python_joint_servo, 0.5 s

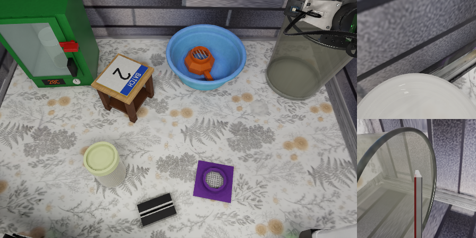R joints -2 91 94 -34 10 -82, 470 -347 346, 84 -21 -50, 48 -15 87, 4. L joints 73 21 19 -29 15 9, 107 506 148, 47 72 -51, 83 -56 -1, 54. Camera -3 -2 709, 49 -2 -87, 0 -100 2
right.servo_j([-0.038, 1.580, 1.647, -0.596, 0.177, -1.439])
right.gripper.move(0.004)
left.servo_j([1.270, 0.373, 0.326, -0.507, 0.260, 0.150])
left.gripper.move(0.054)

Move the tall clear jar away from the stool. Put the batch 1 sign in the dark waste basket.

right.servo_j([-0.090, 1.727, 1.781, -0.494, 0.202, -1.448])
right.gripper.move(0.000)
left.servo_j([1.291, 0.339, 0.264, -0.459, 0.290, 0.154])
left.gripper.move(0.030)
